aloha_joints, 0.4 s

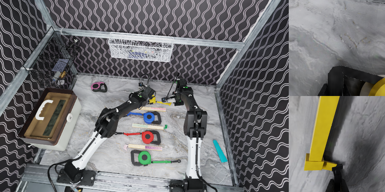R joints 6 145 125 -50 -2 -96, 562 -243 16, 32 7 -95, 93 20 32, 10. L joints -29 154 135 -38 -30 -38, 559 12 25, 66 14 -74, 21 -98 0, 19. Camera -90 -47 995, 57 3 -82, 9 -100 3
[-0.506, 2.693, 2.351, -0.663, -0.515, -0.655, 0.21, 0.101, 2.528, 2.175, -0.878, -0.034, -1.684, 0.11]

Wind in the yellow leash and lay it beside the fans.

[-0.512, 2.688, 2.339, -0.664, -0.533, -0.664, 0.00, 0.108, 2.545, 2.175, -0.872, -0.035, -1.678, 0.00]
